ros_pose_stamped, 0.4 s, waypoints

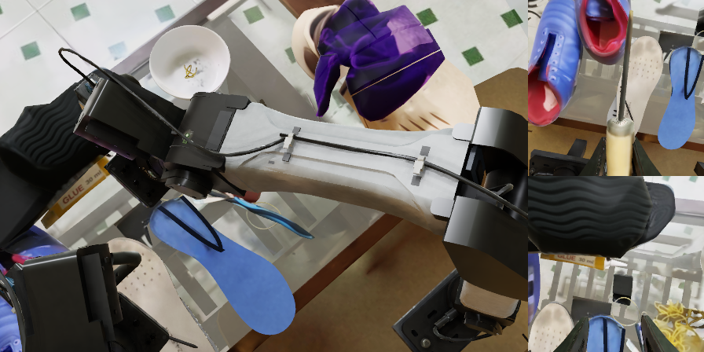R 404 -6 97, 44 19 -88, 20 -97 -11, 49. L 239 135 168, 24 6 -97, 20 -98 -1, 22. Camera 153 4 746, 21 -17 -96, -64 -77 0
right_pose: {position: {x: 0.4042, y: -0.0057, z: 0.0972}, orientation: {x: -0.965, y: -0.086, z: -0.236, w: 0.079}}
right_gripper: {position: 0.0493}
left_pose: {position: {x: 0.2392, y: 0.1354, z: 0.1679}, orientation: {x: -0.988, y: -0.098, z: -0.122, w: 0.016}}
left_gripper: {position: 0.0219}

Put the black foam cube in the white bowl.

right_pose: {position: {x: 0.4061, y: -0.0127, z: 0.0713}, orientation: {x: -0.972, y: -0.029, z: -0.223, w: 0.067}}
right_gripper: {position: 0.0501}
left_pose: {position: {x: 0.2393, y: 0.1352, z: 0.1679}, orientation: {x: -0.988, y: -0.098, z: -0.121, w: 0.016}}
left_gripper: {position: 0.0114}
